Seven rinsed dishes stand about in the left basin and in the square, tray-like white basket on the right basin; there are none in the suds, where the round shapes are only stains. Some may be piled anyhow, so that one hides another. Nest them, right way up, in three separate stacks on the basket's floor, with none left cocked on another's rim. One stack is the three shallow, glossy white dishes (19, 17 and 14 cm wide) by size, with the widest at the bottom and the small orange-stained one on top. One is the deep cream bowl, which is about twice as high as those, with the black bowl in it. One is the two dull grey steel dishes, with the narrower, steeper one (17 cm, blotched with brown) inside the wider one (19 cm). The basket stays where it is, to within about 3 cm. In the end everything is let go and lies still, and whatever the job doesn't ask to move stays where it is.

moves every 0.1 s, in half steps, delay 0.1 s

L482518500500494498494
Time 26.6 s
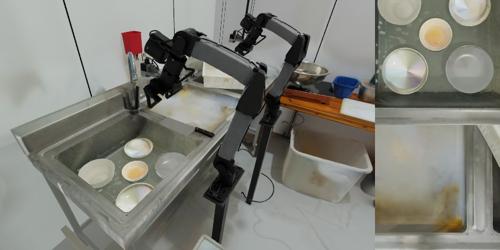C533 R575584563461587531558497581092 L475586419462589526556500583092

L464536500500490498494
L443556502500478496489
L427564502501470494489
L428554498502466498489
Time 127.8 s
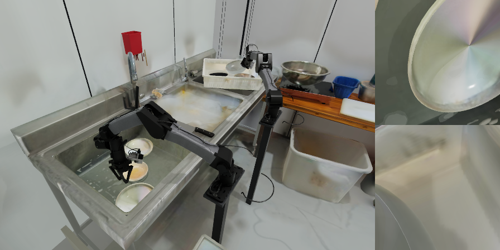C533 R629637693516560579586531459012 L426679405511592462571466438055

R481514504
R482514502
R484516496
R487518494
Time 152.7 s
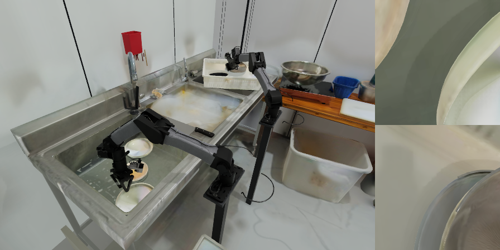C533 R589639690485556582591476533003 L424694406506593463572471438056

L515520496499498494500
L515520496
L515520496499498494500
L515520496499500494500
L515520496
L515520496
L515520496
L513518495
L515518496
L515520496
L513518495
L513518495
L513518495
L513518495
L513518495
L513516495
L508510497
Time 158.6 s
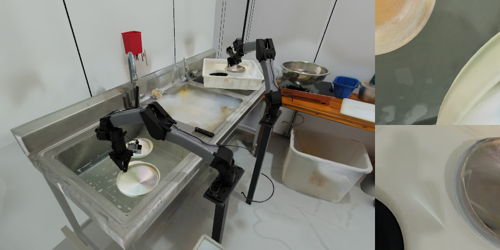C533 R584622659482567572591484538029 L427670417511593466584473452006

R472464428493498505532 L547384529505472509500
R471476414487498505517 L553388530507470509500
R476480429489498505500 L547400527505474507500
R476478427489498505500 L549396530507474507500
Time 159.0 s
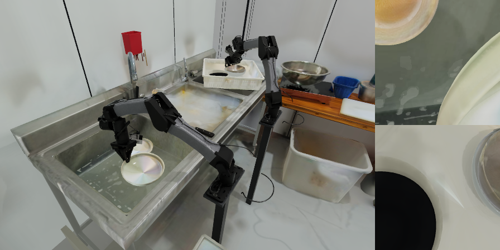C533 R580619648479571567591488540062 L432661420510595469590478462006

R476478423487498505500 L547394531511472509500
R472482410483496504500 L555392532511468509500
R474482427487496505500 L549400528511474507500
R474484425487496505500 L549402532513474508500
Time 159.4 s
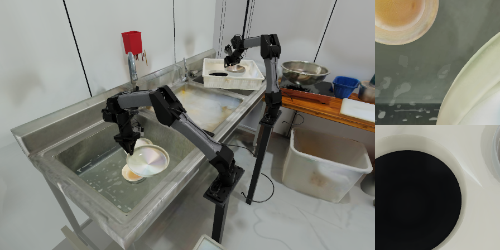C533 R576617637477575562590492542062 L436653425508596474595484473006

R475488417483496506500 L555406534513472506500
R472490406481494506500 L561404535515468506500
R475486421485494506500 L553412532513474506500
R475486421483494506500 L555412534516474504500
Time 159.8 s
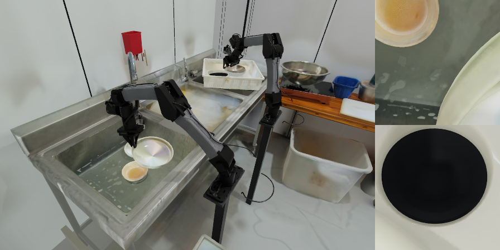C533 R572616626475580555589497545062 L441646429508598480598489484006

R475488417481494506500 L556412538518472502500
R472492404477492504500 L564412541520468500500
R477492417481494504500 L561420535518472500500
R477492417481494504500 L564420537518472498500
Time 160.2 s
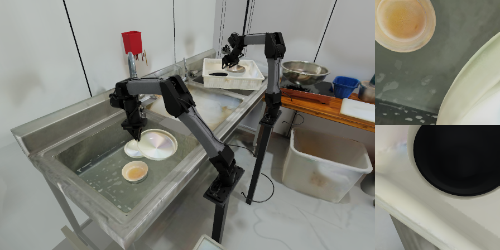C533 R568614615472584547588503548062 L446641435508599486600491496006

R477494413479494504500 L566422540519470496500
R475496401477492504500 L569422546521468496500
R479496415481492504500 L564428539521474496500
R481494415481492504500 L566428542521472494500
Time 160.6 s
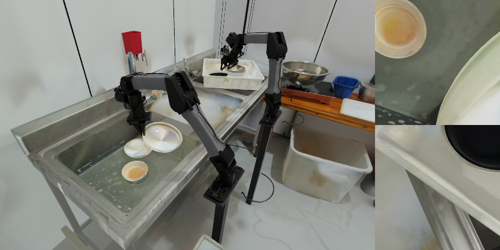C533 R564613603469587538586508550062 L453637440510599492599491507006

R481496413480494502500 L567428546521470492500
R477496401478492502500 L571428552523466491500
R481498415482492502500 L565434545521472492500
R483498416480494502500 L569434546519470490500
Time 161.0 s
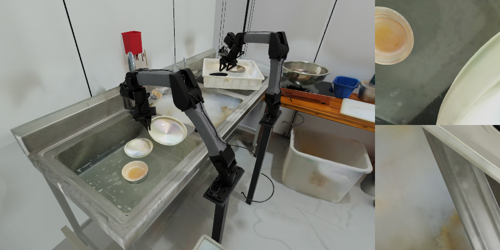C533 R560612591467590530584513553062 L459634446513599498597488519006

R483498414480494502500 L569436546519468488500
R477500401478492502500 L575436553520466486500
R483498416482492502500 L568438544519472488500
R485498416482494502500 L567440546518472486500
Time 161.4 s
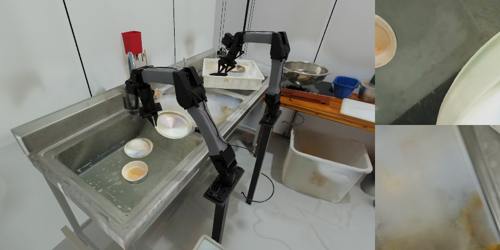C533 R556612579465592521581518555062 L466632452517599503594483531006

R485500414482494500500 L569442548518470484500
R481502401480492500500 L573442552518466482500
R485502416484494500500 L567444546516472484500
R487504418484496500500 L569444548514470483500
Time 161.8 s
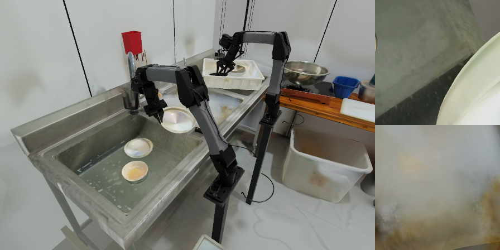C533 R552611567464593513579523557062 L472632457522597506588478542006

R487504416484496500500 L571442550514468483500
R482504405482494500500 L578444557512464481500
R490502428486496500500 L565444545514472483500
R492506431486498500500 L573446552510468481500
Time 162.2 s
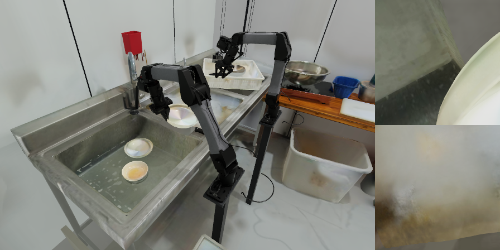C533 R548612555464593505577526558062 L479631464526596508580474553006

R490510428486498498500 L578448557506462479500
R491510433488496499500 L572450554506464481500
R492514447492498501500 L582450563506462481500
R500518466 L583452570502458480500
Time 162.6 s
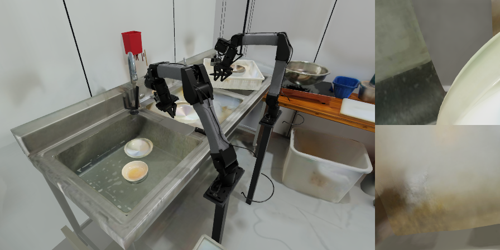C533 R546614547465594500576528558062 L488631470530595508570472565006

R499516476 L572454562504462482500
R491506487 L575456571504462484500
R489498495503500506500 L576462575504458484500
R490494499503500506500 L572466574504460486500
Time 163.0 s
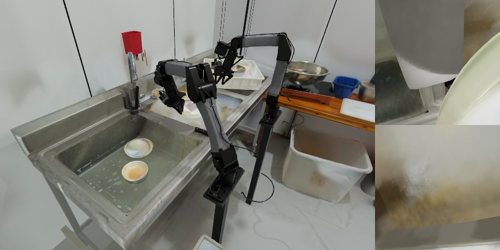C533 R547616544467594498578528556062 L497629478532594508557474578006

R492494499503498506500 L576468581508460487500
R492494499503498506500 L575470589513460491500
R492494499503498506500 L574470597517458494500
R492494499503498506500 L557470585521466494500
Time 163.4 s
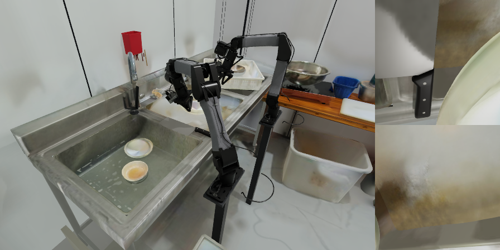C533 R547616544467594498578528556062 L508629486532594508543478587006

R492494499503498506500 L557470583521466494500
R492494499503498506500 L561472583521466494500
R494496499503498506500 L565470586521468496500
L554468576521476496500
